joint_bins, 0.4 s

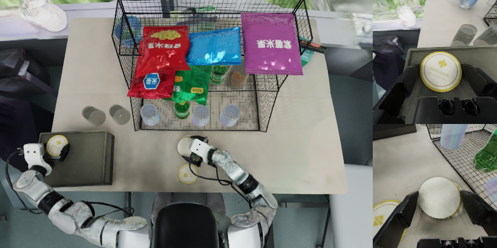R joints -24 -36 30 -20 23 42 27, 264 -9 17, 37 73 -58, 89 -45 1, 78. L joints -25 73 18 65 -24 14 -62, 272 471 98, 81 -3 -58, -3 -100 0, 81. Camera 136 -3 843, 26 0 -96, -3 -100 -1

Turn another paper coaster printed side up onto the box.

128 128 128 128 128 129 129 203 138 130 137 121 119 127 126 255
